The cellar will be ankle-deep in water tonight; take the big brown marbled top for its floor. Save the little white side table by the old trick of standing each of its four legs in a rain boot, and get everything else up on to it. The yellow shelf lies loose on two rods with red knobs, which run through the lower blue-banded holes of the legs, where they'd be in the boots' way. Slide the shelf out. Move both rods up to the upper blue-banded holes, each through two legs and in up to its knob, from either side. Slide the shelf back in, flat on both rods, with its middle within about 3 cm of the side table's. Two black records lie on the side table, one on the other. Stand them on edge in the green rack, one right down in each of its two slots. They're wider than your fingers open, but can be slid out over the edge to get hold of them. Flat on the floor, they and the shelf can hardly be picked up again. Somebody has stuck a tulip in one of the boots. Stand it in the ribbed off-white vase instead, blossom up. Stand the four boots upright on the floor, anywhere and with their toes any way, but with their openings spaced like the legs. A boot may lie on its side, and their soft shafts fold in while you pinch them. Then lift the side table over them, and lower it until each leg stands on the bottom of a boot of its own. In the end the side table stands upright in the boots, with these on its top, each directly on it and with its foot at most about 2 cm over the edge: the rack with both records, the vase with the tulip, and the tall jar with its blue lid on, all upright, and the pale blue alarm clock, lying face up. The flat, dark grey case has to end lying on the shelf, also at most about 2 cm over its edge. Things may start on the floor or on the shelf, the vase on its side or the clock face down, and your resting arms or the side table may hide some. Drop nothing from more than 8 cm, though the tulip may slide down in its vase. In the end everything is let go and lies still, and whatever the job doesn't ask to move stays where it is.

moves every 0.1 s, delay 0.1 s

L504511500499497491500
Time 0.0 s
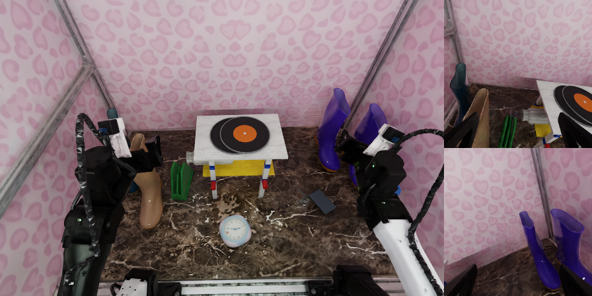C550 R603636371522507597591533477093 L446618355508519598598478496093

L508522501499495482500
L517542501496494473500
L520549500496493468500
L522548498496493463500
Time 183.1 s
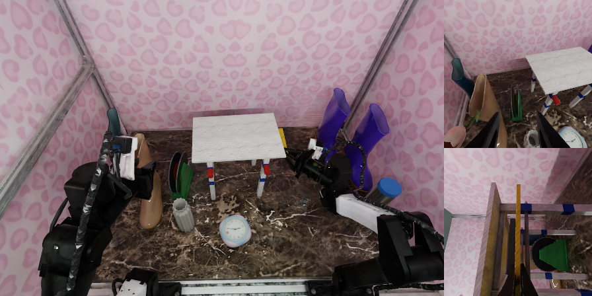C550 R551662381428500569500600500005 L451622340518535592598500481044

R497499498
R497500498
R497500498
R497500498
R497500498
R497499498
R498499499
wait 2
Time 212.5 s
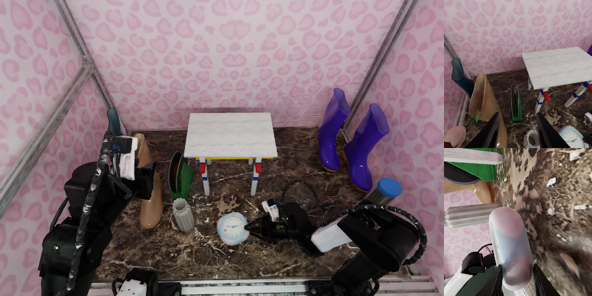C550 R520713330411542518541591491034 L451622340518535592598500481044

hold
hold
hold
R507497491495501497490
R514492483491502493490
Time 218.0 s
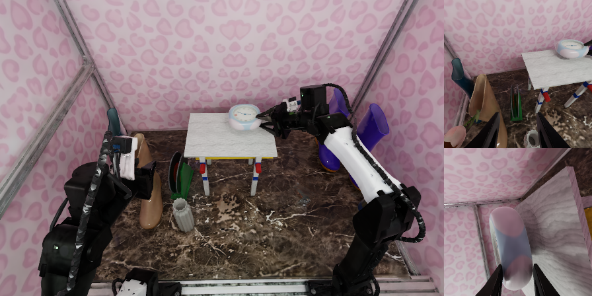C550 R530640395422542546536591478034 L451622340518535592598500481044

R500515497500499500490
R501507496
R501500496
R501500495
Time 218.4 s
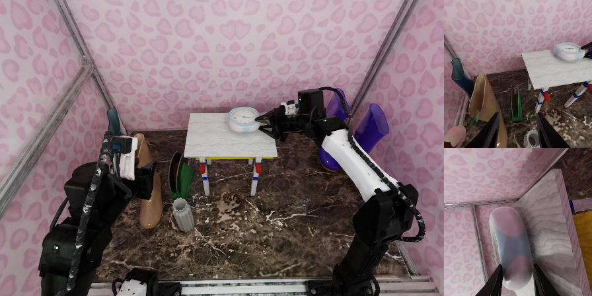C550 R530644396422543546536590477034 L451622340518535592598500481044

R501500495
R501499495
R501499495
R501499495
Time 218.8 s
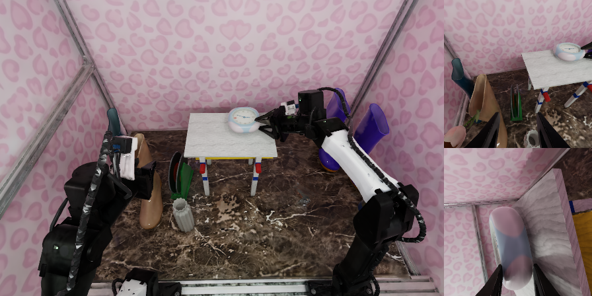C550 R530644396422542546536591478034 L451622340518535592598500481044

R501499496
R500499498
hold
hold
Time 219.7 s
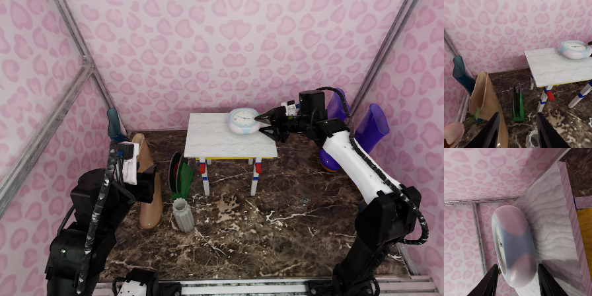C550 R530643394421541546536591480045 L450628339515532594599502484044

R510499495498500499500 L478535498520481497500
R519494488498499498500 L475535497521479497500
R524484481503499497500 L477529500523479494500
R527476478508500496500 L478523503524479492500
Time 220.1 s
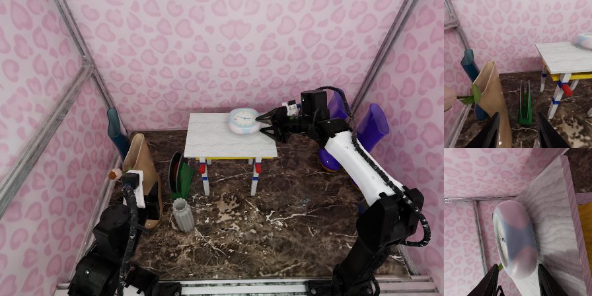C550 R531642392421541545537591481045 L447646338503519598600504496044

R511474466520498493506 L476513506525478490500
R494481455527496490506 L475506505525478488500
R483490448531495487509 L471490503526478485500
R475489448534494486506 L467480501527478484500
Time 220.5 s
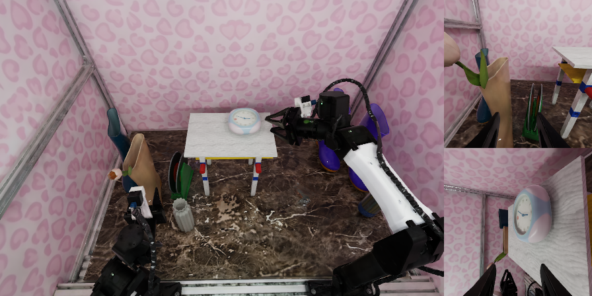C550 R535631379421535550541591502051 L443658340487501599599497514044

R474490454538495487509 L464470499526477483500
R475493459539497487506 L462469498524477484500
R469505465539498489509 L469478500517481488500
R464513469539499490506 L474488501512485491500
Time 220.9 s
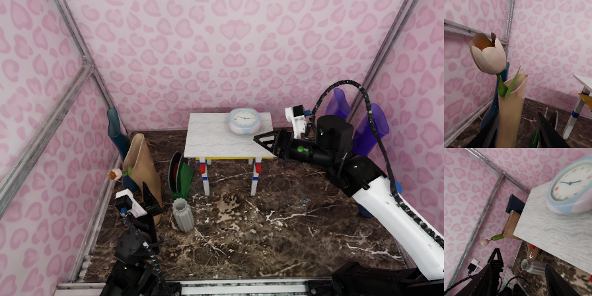C550 R524625357417524550547578541062 L434653341465484592593480532044

R461529478535500492507 L484494500507491495500
R460538486532501494500 L491498499504495497500
R462545496529502496506 L496499498503498498500
R462547500527502498500 L498502499
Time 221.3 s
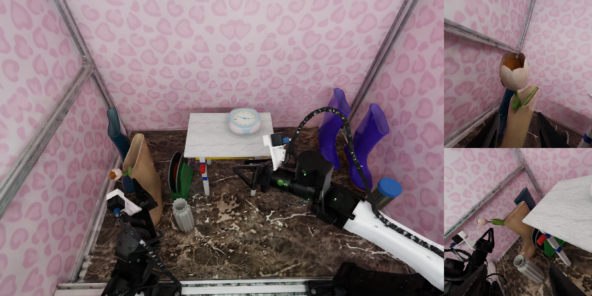C550 R510636343413515547547556568071 L429650341455479587588472539044

R461550502525502498505 L499504500
R461552500524502499500 L499505501
R462551498524501499505 L500505502
R463550497524501500500 L500504502
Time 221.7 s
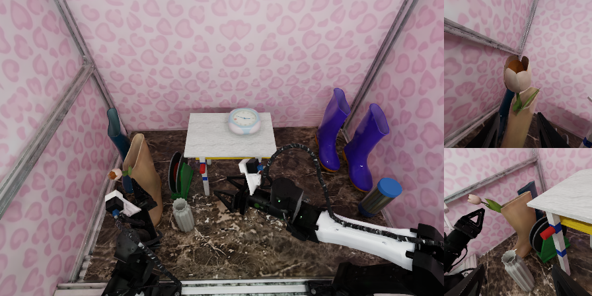C550 R497655340412510546546537581077 L428650341454478586587470539044

R464551496524501499505 L500503501
R465553494523500499500
R467555493521500498505
R469558492520500497500
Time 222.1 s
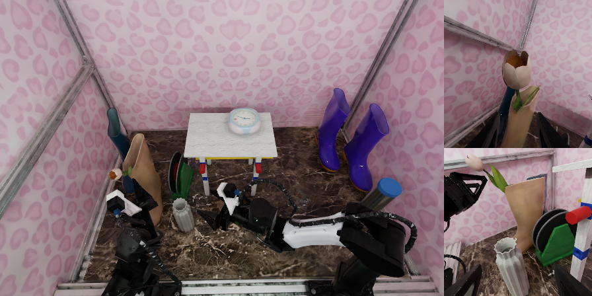C550 R483676337410506542543517589083 L428651341454479586587471540044

R475552494515500496500
R479542496510500496500
R488520500506502499500
R495509502503503501500
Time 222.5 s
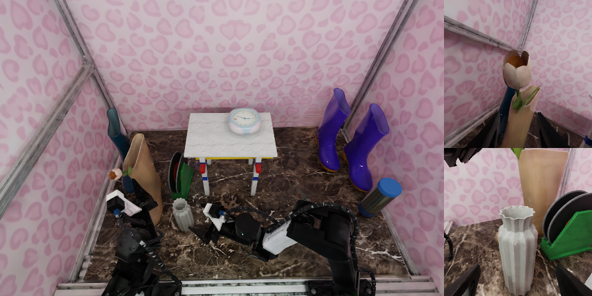C550 R475693333408507539539502592086 L428651341454479586587471540044

R500508503501503500500
R501511503500503499500
R501514503499503498500
R501515503498503498500
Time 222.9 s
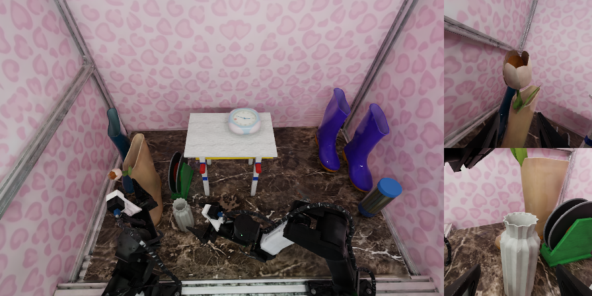C550 R474691333408503539539499592086 L428651341454479586587471540044

R501515502498502498500
R501510501
R501504501
hold
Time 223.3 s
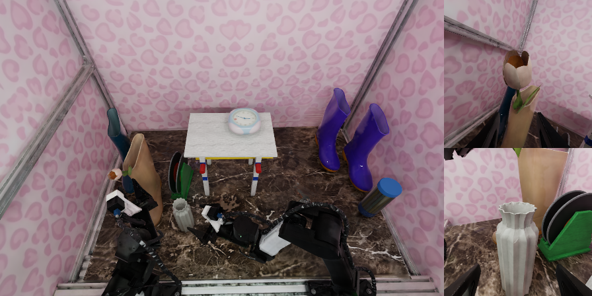C550 R474695334409505541541499591086 L428651341454479586587471540044

hold
hold
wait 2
R489504503499500498500
R477507507498500497500
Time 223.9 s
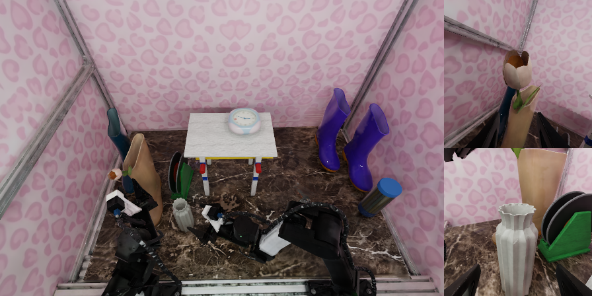C550 R474695334409504541541499591086 L428651341454479586587471540044

R469506511
R468507511498500497500
R475508510499500497500
R480507508499500498500
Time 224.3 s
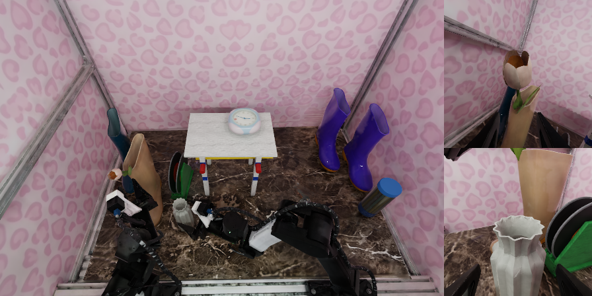C550 R464694338409503541541500591086 L428651341454479586587471540044

R488508504
R494506502
R498505501499500497480
R499505500499500497480
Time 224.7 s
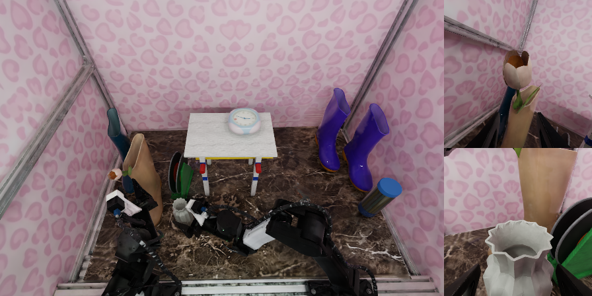C550 R461694339409503541541500591081 L428651341454479586587471540044

R499504500499500498488
R499503500
R499502500
hold
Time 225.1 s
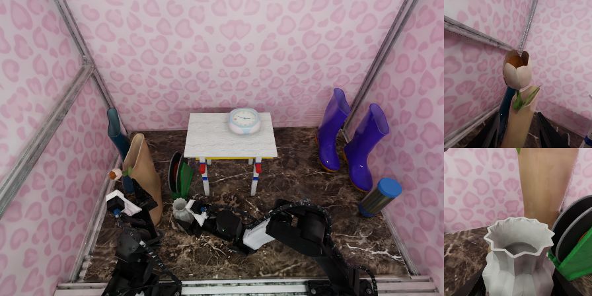C550 R461695339409504541541500591066 L428651341454479586587471540044

R499500500500500499482
R499500500500500500482
R499499500500500500489
R500499500500500500489
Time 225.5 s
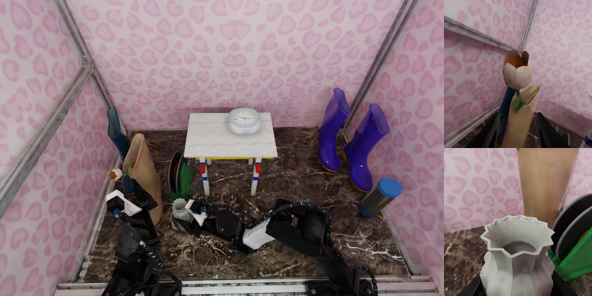C550 R461696339409505542542500591059 L428651341454479586587471540044

R500499500500500500489
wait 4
L498498512499503498500
L496496524499506496500
L492492530499506497500
L494487531501506498500
L496487525502505499500
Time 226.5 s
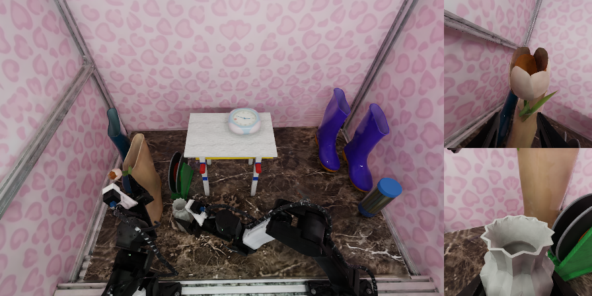C550 R461696339409505542542500591059 L423652347451483585585471543044

L496487520502504499500
L499484512504503499500
L502481506506503499500
L504482503506503500467
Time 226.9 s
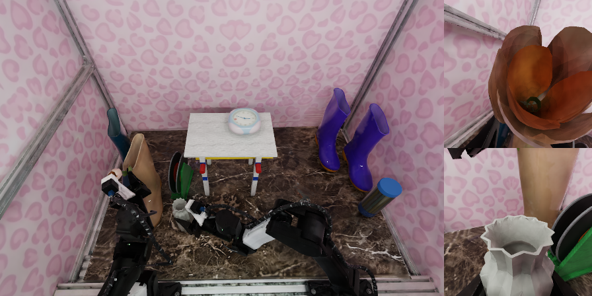C550 R461696339409505542542500591059 L421653352452487586586473544044

L504483502506502500467
L503484502505502500482
L502485501505501500500
L501488501504501499500
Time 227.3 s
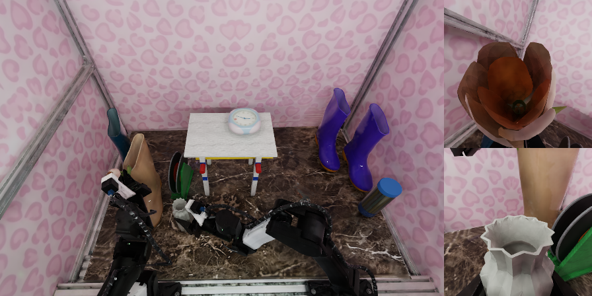C550 R461696339409505542542500591059 L422652353453485587587472541012

L501492500
L501497500501500500488
L501499500500500500488
hold
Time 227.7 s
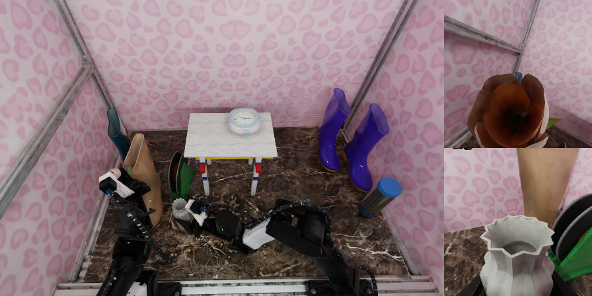C550 R461696339409505542542500591059 L422649353453482587586470540005

hold
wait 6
L500498497497500500497
L501495493494500501497
L501487490493500501497
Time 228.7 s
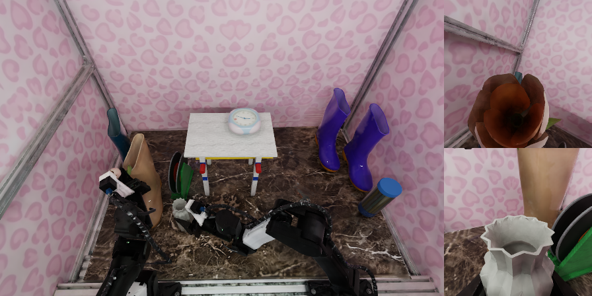C550 R461696339409505542542500591059 L422648353453483587586470541004

L501481487494500501497
L500474492493499501497
L500470496492499501497
L501468501490499501497
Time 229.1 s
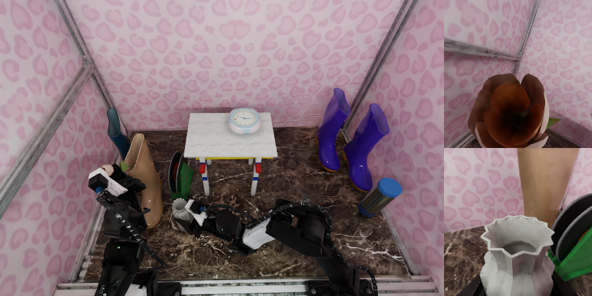C550 R461696339409505542542500591059 L422636348454481587587469539004

L501466502489499501497
L501466503489499501497
L500467504489499501497
L500468504489499501497
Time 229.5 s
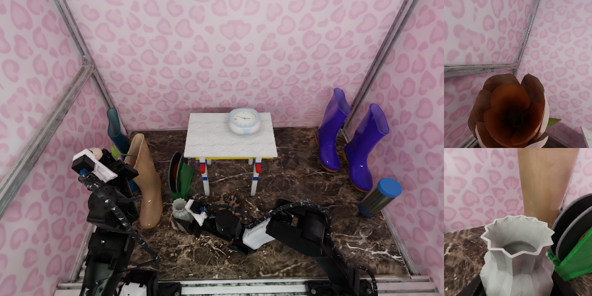C550 R461696339409505542542500591059 L423617347454484587586470540004

L501468504489499501497
L501466503490500501497
L501465503490500501497
L502473503491500501497
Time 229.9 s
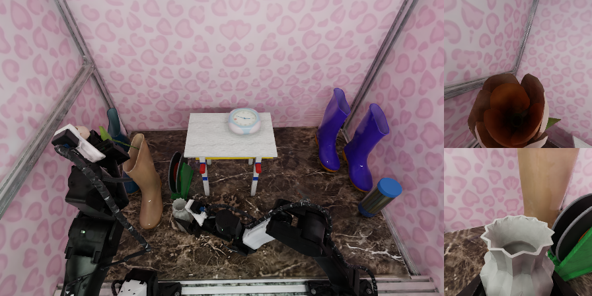C550 R461696339409505542542500591059 L423600347454487588587471541004

L503481505491501501497
L514504505486508504497
L525519504481515506497
L538530500477523508497
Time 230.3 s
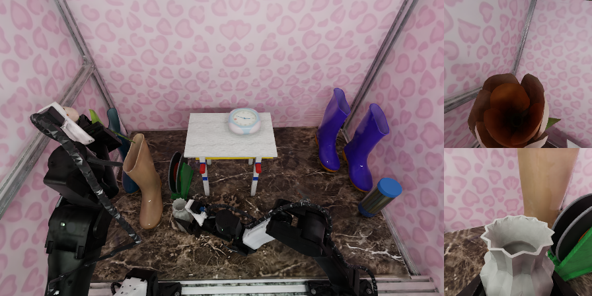C550 R461696339409505542542500591059 L424590346456490590588474540004

L546532497475528510497
L549532494475530511497
L550533493474531511497
L550534493473532511497
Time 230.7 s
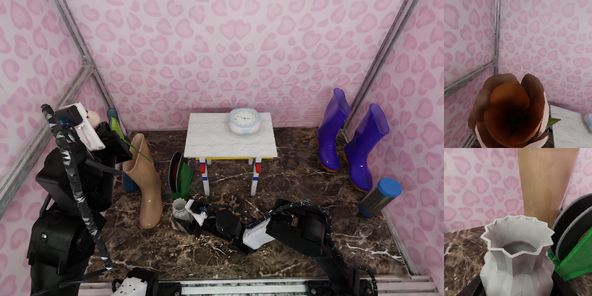C550 R461696339409505542542500591059 L437593344481505598597486519004

L551535493473532512497
L551536492474532512497
L551535489474532512497
L545528489478529510497
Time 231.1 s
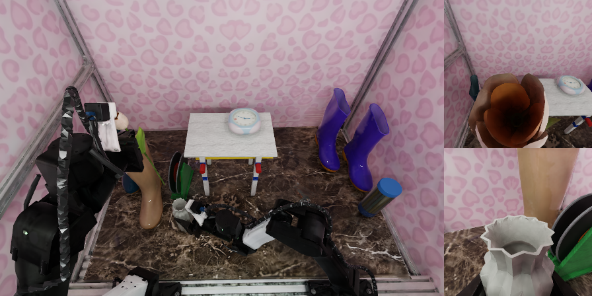C550 R461696339409505542542500591059 L451598342510526596599496490004

L541521489481527509497
L529523493487519506497
L519525495491513505497
L511524498493508504497
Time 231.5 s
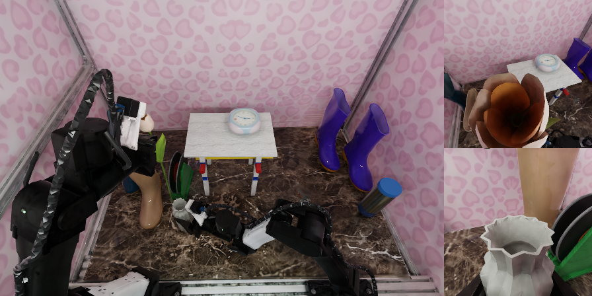C550 R461696339409505542542500591059 L462602341529542586595500468004

L506514498497505502497
L503505498499503501497
L502505499
L502504501
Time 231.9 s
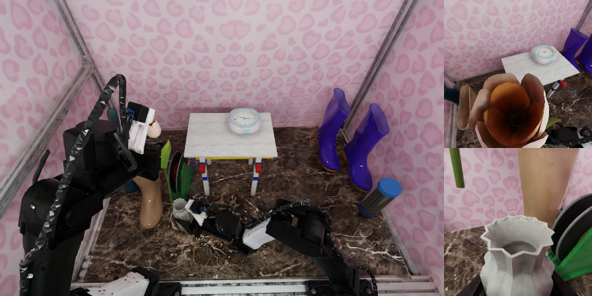C550 R461696339409505542542500591059 L464606341532546583593500464004

L502505501
L502505501
L501504501
hold
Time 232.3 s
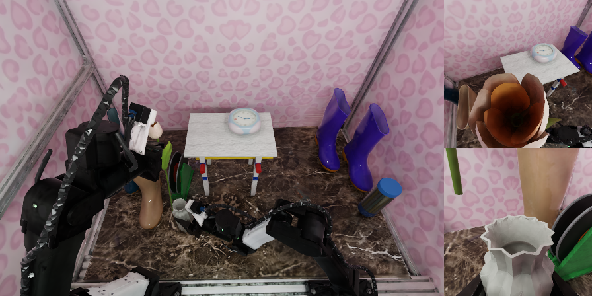C550 R461696339409505542542500591059 L464607341532547582593500463004

hold
hold
hold
hold
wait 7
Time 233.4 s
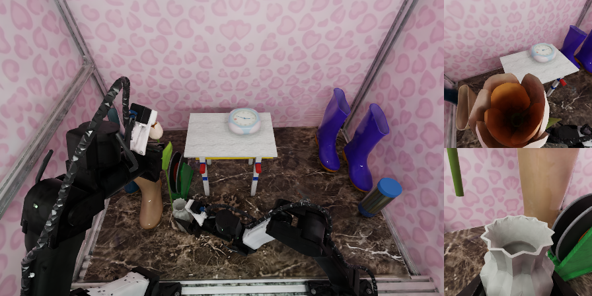C550 R461696339409505542542500591059 L465607341533547582593500463004

hold
L501495502505500497497
L501490503511499494497
L500493499512499494497
L498494495511499494497
L499493497508499495497
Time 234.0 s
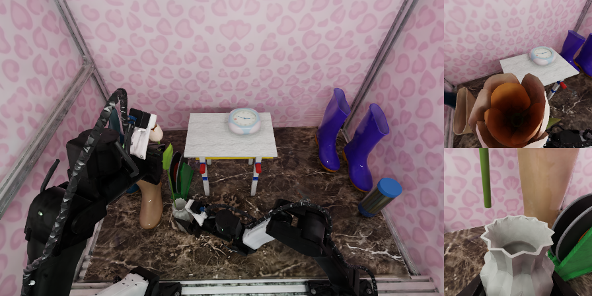C550 R461696339409505542542500591059 L465608340534540585593500463004

L500493500505499496497
L501493502503499497497
L501497504
L500499503
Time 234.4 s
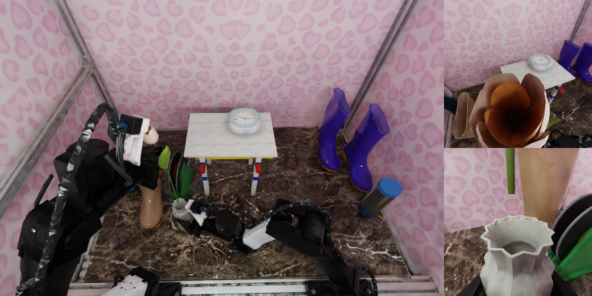C550 R461696339409505542542500591059 L464606338536533587593500462004

L500500503
L500500502
L500501502
hold
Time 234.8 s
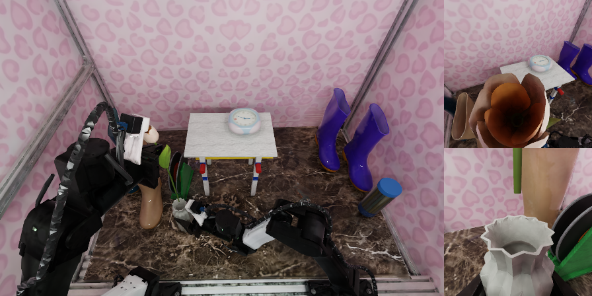C550 R461696339409505542542500591059 L464606339536533587593499463004

hold
hold
hold
hold
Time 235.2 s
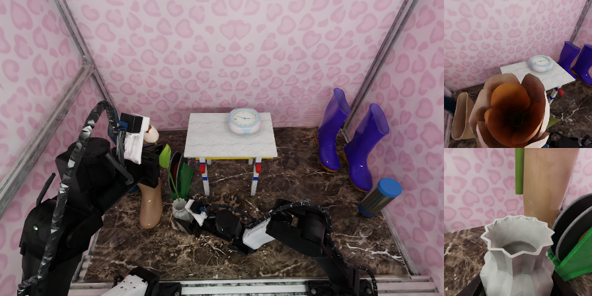C550 R461696339409505542542500591059 L464606339535533588593498463004

hold
L500502499502500501497
L500505497503500502497
L500508495504501502497
L500508495504501502497
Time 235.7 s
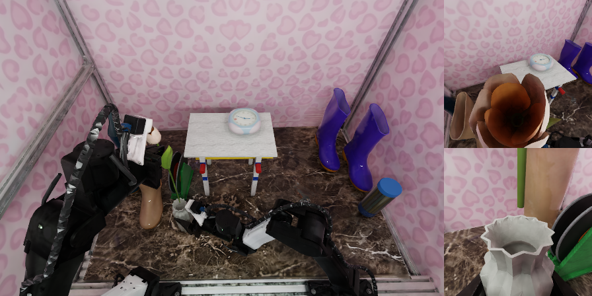C550 R461696339409505542542500591059 L465609340535534587593499463004

L499508496504500501497
L500506496504501500497
L499507498503500500497
L498506499
